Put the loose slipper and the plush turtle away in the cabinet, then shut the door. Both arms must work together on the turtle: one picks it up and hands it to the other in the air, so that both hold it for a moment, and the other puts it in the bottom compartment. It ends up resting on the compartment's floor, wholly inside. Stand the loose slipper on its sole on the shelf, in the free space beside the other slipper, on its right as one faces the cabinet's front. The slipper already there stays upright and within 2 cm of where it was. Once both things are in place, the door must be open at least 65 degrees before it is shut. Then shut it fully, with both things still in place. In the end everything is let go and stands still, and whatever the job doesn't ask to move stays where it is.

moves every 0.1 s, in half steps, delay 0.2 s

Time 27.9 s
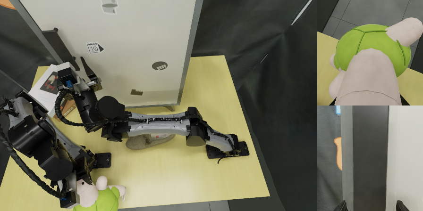C563 R439597332463467587592499539039 L439661251525582448410500456054

R506500501500504500472
R506500503500504500472
R506500503500502500472
R506500503
R506500501
R504500501
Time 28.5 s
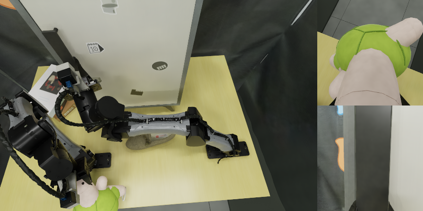C563 R438597332462466586591499540030 L439661251525582448410500456054

R504500501
R506500503
R506500503
R504500503
hold
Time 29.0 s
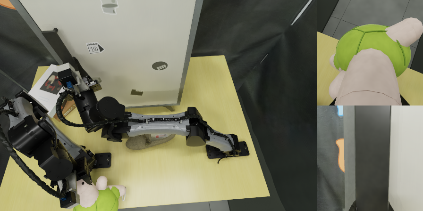C563 R438596332462465586591499541030 L439661251525582448410500456054

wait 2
R503500490500498500490
R505500479500494500490
R511500457500486500490
R515500444500480500490
R521500428500476500490
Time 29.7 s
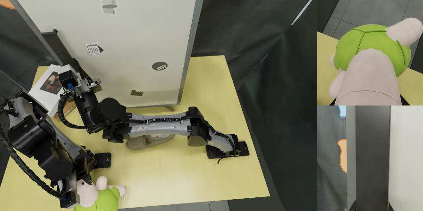C563 R439596329458465584590499544029 L439661251525582448410500456054

R526498425500474500490
R526498433500476500490
R530498434500476500490
R535498430500476500490
R539498427498474500490
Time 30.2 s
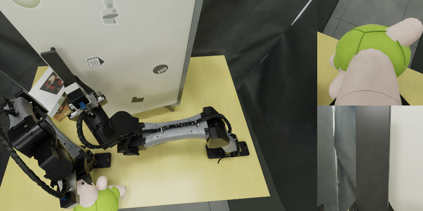C563 R443597313442465574579499561029 L439661251525582448410500456054

R546498426498472500490
R549496429498472500490
R554496427498472500490
R557496432498474500490
R561496434498474500490
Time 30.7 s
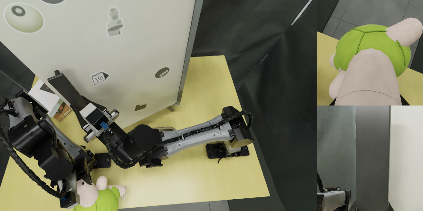C563 R451597296427465559563499577029 L439661251525582448410500456054

R563496435498472500490
R566494439498472500490
R570494442500472500490
R571494444500472500490
R575494449500474500490
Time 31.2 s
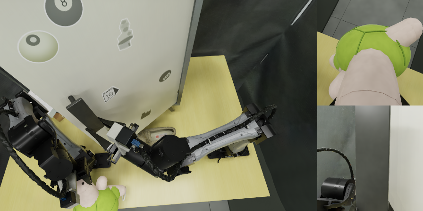C563 R464597282416465541544499590029 L439661251525582448410500456054

R576492451500474500490
R578492453500474500490
R579492457500472500490 L512502504501494496490
R583490460500472500490 L523506510501486492490
R585490462500472502490 L532508515502480488490
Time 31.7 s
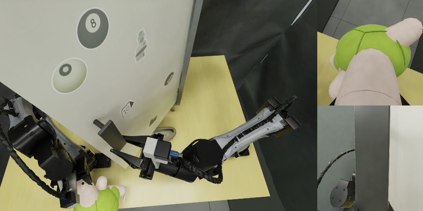C563 R479597271409466522524500597030 L439661251525582448410500456054

R556490476500482502490 L528504514502482490490
R558490478500482502490 L537502520502478486490
R564488479500478502490 L545502523502474484490
R583488472502472502490 L550506530503470480490
R564490479502478502490 L539502522504478484490
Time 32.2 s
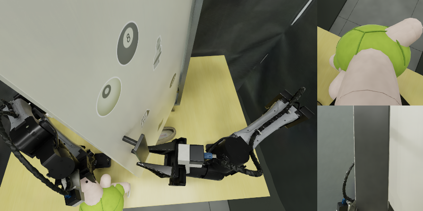C563 R493597264406467507507500600030 L443663253534580451415505447054

R563488483499480504490 L539500524505476483490
R567488486499478504490 L542498529505474481490
R586488483499472504490 L549502536505468479490
R565488488499478504490 L540498530503474482490
R562486489499478504490 L540496532503474482490
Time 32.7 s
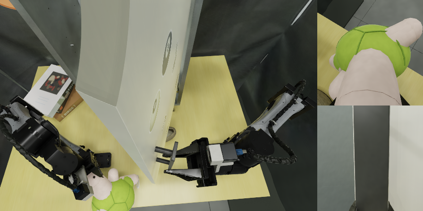C563 R508597261406467490490500599030 L449665257547577458424513437054

R566486492499476504490 L541494535503472480490
R586486491499468504490 L545496539505468479490
R566486492499474504490 L536494530505476483490
R565486496499476504490 L535492534505474481490
R572480503497474506490 L538490542505470479490
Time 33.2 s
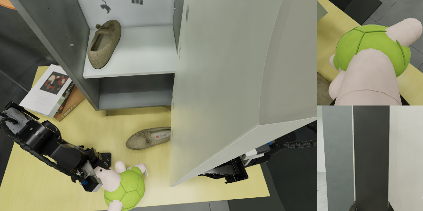C563 R523597260409467475473500596030 L455666262559574467435519427054

R586480505497470506490 L541492549506466477490
R565486498499474504490 L532490539505472483490
R536482499497486506490 L536488546505470479490
R509480495497494506490 L540486555506464473490
R505480495497496506490 L544486571507454469490
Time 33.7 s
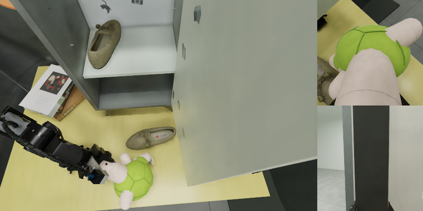C563 R535597261414467462460501592030 L460666267569569477447526419054

R505480495497496506490 L543482575509452467490
R505480493497496506490 L543476579507450465490
R505480495497496506490 L538474581508450463490
R503480496497498506490 L533472578508452463490
R505480497497498506490 L528470571507458467490
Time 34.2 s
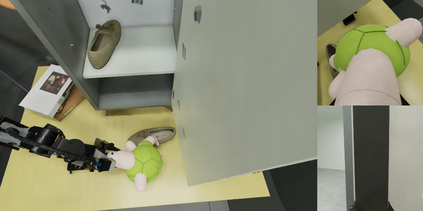C563 R535597261413467462460501592030 L466667280582558500476534409054

R505480497497498506490 L523468562507464469490
R504480499497496506490 L517470545506472477490
R506480499497496506490 L513472536505478479490
R507480497497496506490 L511474536505480481490
R509480495497494506490 L508478538505480483490
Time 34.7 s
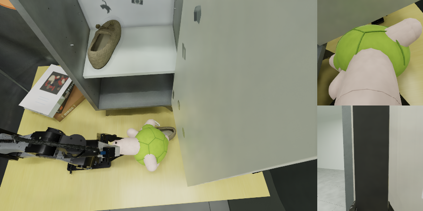C563 R535597261413467463461501592030 L470666289587547517498538408054

R506480499497496506490 L506478537505480483490
R506480499497496506490 L506478529505484483490
R506480499497496506490 L506478527505484483490
R508480499497496506490 L506478529504484484490
R508480499497496506490 L504478527504484486490
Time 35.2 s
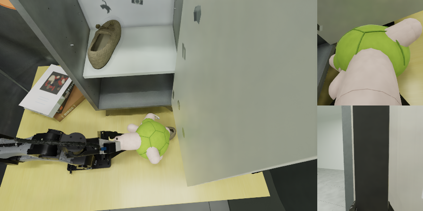C563 R535597261413467463461501592030 L470665293588541524507538408053

R508480499497496506490 L503478523504486488490
R508480499497496506490 L502480516503490490490
R508482499497496506490 L502482516503492490490
R508482499497496506490 L500482514503492492490
R508482499497496506490 L500484512503494492490
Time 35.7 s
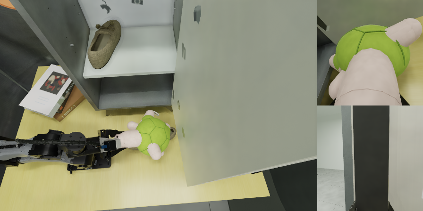C563 R534597261413467463461501592030 L471664295588539528512538408054

R508482499497496506490 L501486508503496494490
R508482499497496506490 L501488508503496494490
R508482499497496506490 L499492506
R508482499497496506490 L499496504
R508482499497496506490
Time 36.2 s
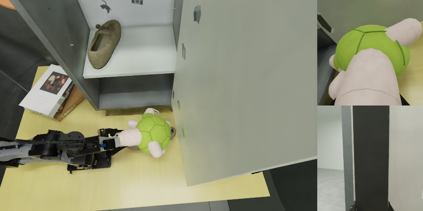C563 R534597261413467463461501592030 L471662296588536530515539409053

R508482499497496506490
R508482499497496506490
R508482499497496506490
R508480499497496506490
R508482499497496506490 L500500516501492496490
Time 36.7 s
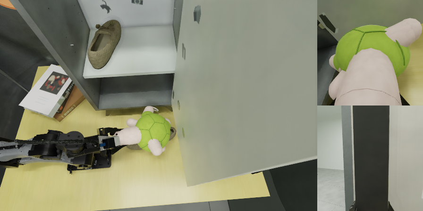C563 R534597261413467463461501592030 L471662297588535532517539410053

R508482499497496506490 L501498535502482488490
R508482499497496506490 L501494557503472480490
R508482499497496506490 L502488569506466475490
R508482499497496506490 L505480574507464469490
R508482499497496506490 L509474572507466465490
R508480499497496506490 L508470580506466462490
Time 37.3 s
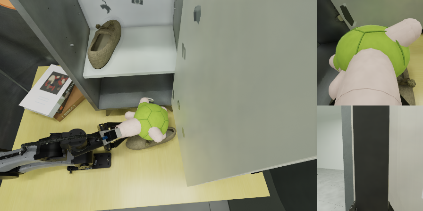C563 R534597261413467463461501592030 L470664308582527550538539416053

R508482499497496506490 L507466586504464460490
R508482499497496506490 L507472590504466460490
R508480499497496506490 L502488595502466462490
R508482499497494506490 L500490567501478470490
R508482499497494506490 L499488562501482468490
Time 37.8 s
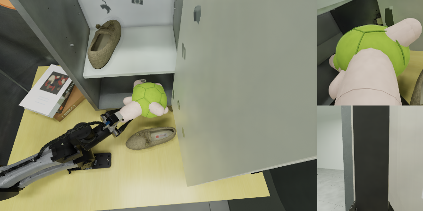C563 R534597261413467464461501592030 L471663326570510571566531431053

R509482497497494506490 L494488564501484464490
R510482498497494506490 L496488552501488470490
R510482498497494506490 L494484554501490466490
R508482499497496506490 L492488553501492466490
R508482499497496506490 L491494561502492462490
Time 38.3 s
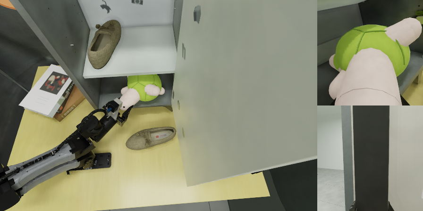C563 R534597261413467464461501592030 L468665339559503581579519442053

R508482499497496506490 L496496564502494462490
R508482499497496506490 L508492554503502468490
R508482499497496506490 L513490547506504475490
R508482499497496506490 L512490528504506484490
R508482499497496506490 L518490527503506490490
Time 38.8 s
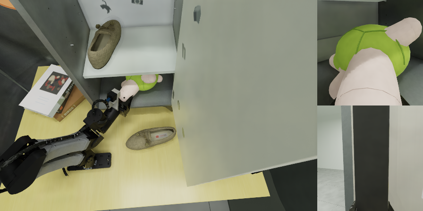C563 R534597261413467464461501592030 L467669353551496586586504449053

R508482499497496506490 L518494527503506492490
R508482499497496506490 L520496531503506494490
R508482499497496506490 L518498529503506496490
R508482499497496506490 L515498522501506496490
R508482499497496506490 L515500521
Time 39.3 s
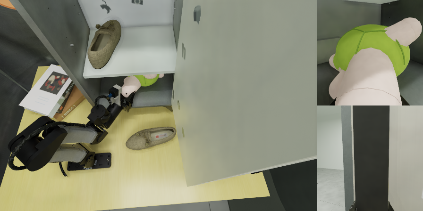C563 R534597261413467464461501592030 L469670358552493585586502448053

R508482499497496506490 L515502521
R508482499497496506490 L515504521
R510482500497496506490 L513504520
R508482499497494506490 L510504514
R508482499497496506490 L509504509
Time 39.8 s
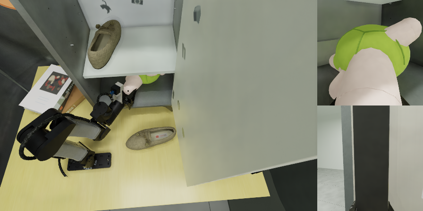C563 R534597261413468464461501592030 L470670361552492585585501448053

R510482500495494505490 L507504507
R510482500495494505490 L507504507
R510482500495494505490 L507504507
R510484500495494505490 L507504507
R510484500495494505490 L507504505
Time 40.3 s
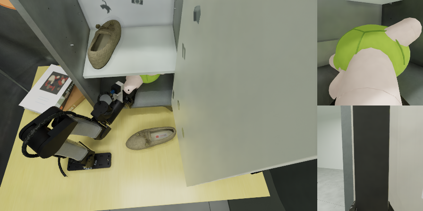C563 R534597261413468464462501592030 L471670362552492585585501448053

R510484500495496505490 L504504501
R510484500495496505490 L502504500
R510484500495496505490 L502504500
R510484500495496505490 L500504500
R508484499495496505490 L500504500
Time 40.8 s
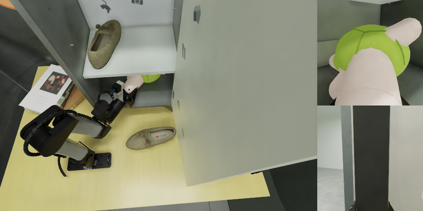C563 R534597261412468464462500592030 L471670362554492584584500446053

R508484499495496505490 L500504500
R510484500495496505490 L500504500
R508484499495496505490 L500504500
R508484499495496505490 L500504500
R510484500495496505490 L500504500
R508484499495496505490 L500504500
R508484499495496505490 L500504500
R508484501495496505490 L500504500
R508484499495496505490 L500504500
R510484500495494505490 L500504500
R508484499495496505490
R508484499495496505490
R508484499495496505490
R508484499495496505490
R508484499495496505490 L500504500500500502540
R508484499495496505490 L500504498500500502540
R508484499495496505490 L500504498500500502534
R508484499495496505490
R508484499495496505490 L488498484498500502500
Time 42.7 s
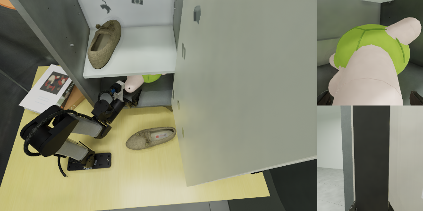C563 R534597261412468464462500592030 L472671362554493584584500446092

R508484499495496505490 L480498469493500505500
R508484499495496505490 L469496451489500508500
R508484499495496505490 L464498444486500510500
R508484499495496505490 L464516446480500513500
R508484499495496505490 L467540449473500518500
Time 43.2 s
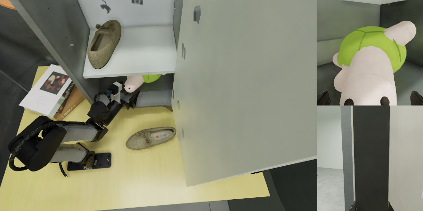C563 R534597261412468464462500592030 L468666357554493584584500446092

R508484499495496505490 L473556449468500521500
R508484499495496505490 L478562448466502523500
R508484499495496505490 L493570440463508529500
R508484499495496505490 L504572436463512533500
R508484499495496505490 L523568431464520535500
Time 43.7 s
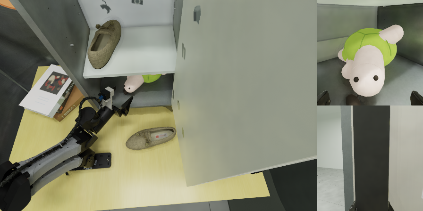C563 R534597261412468464462500592030 L463665346556504583583501444092

R508484499495496505490 L533560428468524536500
R508484499495496505490 L522550447475518529500
R508484499495496505490 L520542446478518527500
R508484499495496505490 L523532443480520523500
R508484499495496505490 L522516451485518518500
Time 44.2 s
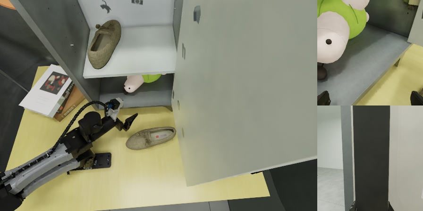C563 R534597261412468464462500592030 L470675333566529569572503431092

R508484499495496505490 L523516445483520518500
R508484499495496505490 L519522440481518519500
R508484499495496505490 L516518448483516516500
R508484499495496505490 L513522443483518518500
R508484499495496505490 L507528440483516522500
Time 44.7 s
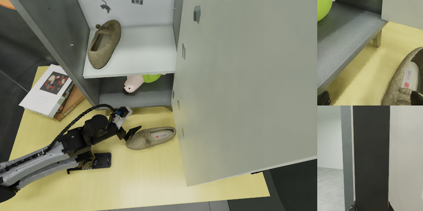C563 R534597261412468464462500592030 L477679319573545551556503417092

R508484499495496505490 L506522450485514518500
R508484499495496505490 L499530453485512518500
R508484499495496505490 L489534464487508518500
R508484499495496505490 L492534462489510519500
R508484499495496505490 L495526469492508515500
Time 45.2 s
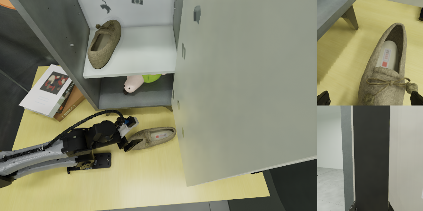C563 R534597261412468464462500592030 L478686309571560538546501411092

R508484499495496505490 L493522479492504511500
R508484499495496505490 L492516485495502507500
R508484499495496505490 L494514489495502505500
R508484499495496505490 L494514489497502506500
R508484499495496505490 L494516489497502508500
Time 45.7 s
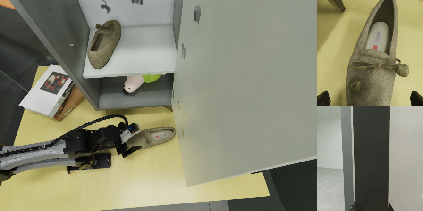C563 R534597261412468464462500592030 L476692304567568531541501409092

R508484499495496505490 L492518487495502507500
R508484499495496505490 L492520489495502507500
R508484499495496505490 L491518491497502506500
R508484499495496505490 L495516491
R508484499495496505490 L495512493
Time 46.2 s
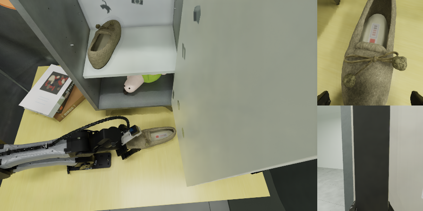C563 R534597261412468464462500592030 L476694302564571528539501408092

R508484499495496505490 L495512495
R508484499495496505490 L494510497
R508484499495496505490 L494510497
R508484499495496505490 L494510497
R508484499495496505490 L496508497
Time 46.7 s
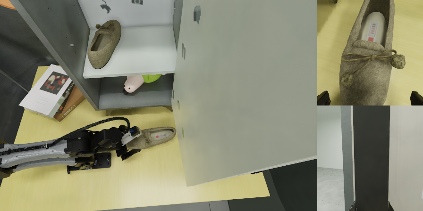C563 R534597261412468464462500592030 L476695301564572528539501408092

R508484499495496505490
R508484499495496505490
R508484499495496505490
R508484499495496505490
R508484499495496505490 L499504506498506502500
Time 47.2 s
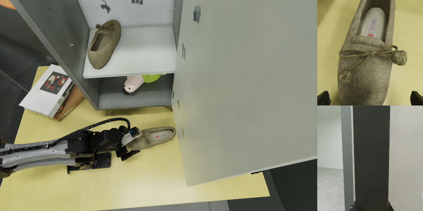C563 R534597261412468464462500592030 L475696301563573527539501408092

R508484499495496505490 L498508510498512502500
R508484499495496505490 L498510514498520502500
R508484499495496505490 L500510512500526502500
R508484499495496505490 L507516507500530502500
R508484499495496505490 L512524504500532500500
R508484499495496505490 L516532498500526498500
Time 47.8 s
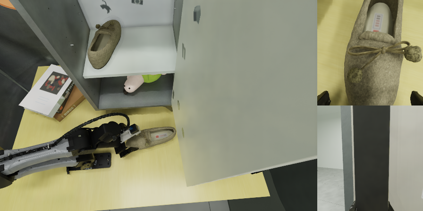C563 R534597261412468464462500592030 L473699305563575522534499406092

R508484499495496505490 L519530497503520494500
R508484499495496505490 L523520497505514493500
R508484499495496505490 L522508503505508491500
R508484499495496505490 L521502505505506491500
R508484499495496505490 L519502505505506491500
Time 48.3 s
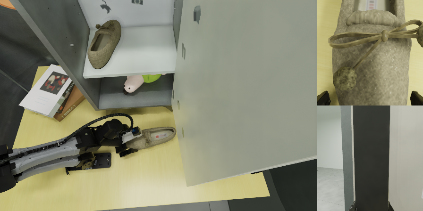C563 R534597261412468464462500592030 L473707304562577516526499404092

R508484499495496505490 L517506505503506492500
R508484499495496505490 L516508502503504494500
R508484499495496505490 L516508502503504494500
R508484499495496505490 L514502504503504494500
R508484499495496505490 L514496504503504494500
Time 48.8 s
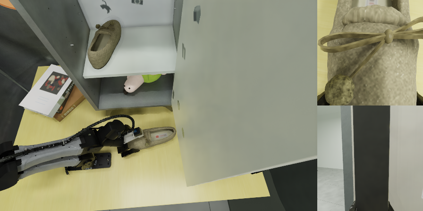C563 R534597261412468464462500592030 L474710304562577515525499403092

R508484499495496505490 L514492504503502492500
R508484499495496505490 L512492502503504494500
R508484499495496505490 L508494501
R508484499495496505490 L508494501
R508484499495496505490 L506496501
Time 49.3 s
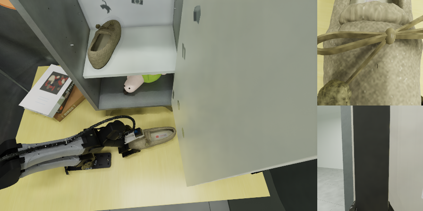C563 R534597261412468464462500592030 L475710305563576516525499403092

R508484499495496505490 L504496501
R508484499495496505490 L504496501
R508484499495496505490
R508484499495496505490
R508484499495496505490 L500498502500500500460
